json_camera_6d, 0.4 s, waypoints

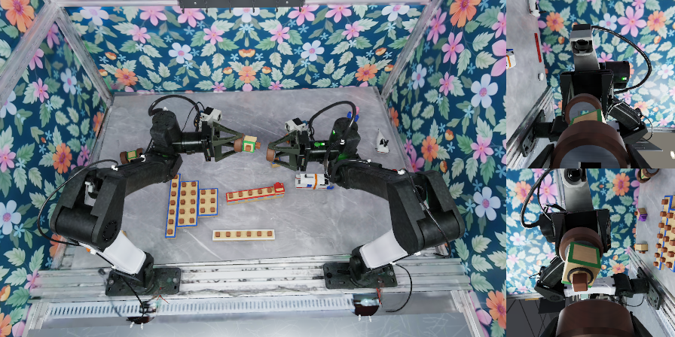R 55 -44 760, -100 4 0, 2 57 82, 52. L -44 -72 765, 100 -3 4, 2 -51 -86, 52. Camera 877, 1 -51 -86
{"right": {"position": [0.055, -0.044, 0.760], "rotation": [-0.033, -0.818, 0.574, 0.018, 0.574, 0.819], "gripper": 0.052}, "left": {"position": [-0.044, -0.072, 0.765], "rotation": [-0.049, -0.858, 0.511, 0.017, -0.512, -0.859], "gripper": 0.052}}

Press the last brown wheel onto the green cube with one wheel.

{"right": {"position": [0.050, -0.054, 0.751], "rotation": [-0.023, -0.859, 0.511, -0.001, 0.511, 0.860], "gripper": 0.010}, "left": {"position": [-0.044, -0.072, 0.765], "rotation": [-0.049, -0.858, 0.512, 0.017, -0.513, -0.858], "gripper": 0.011}}
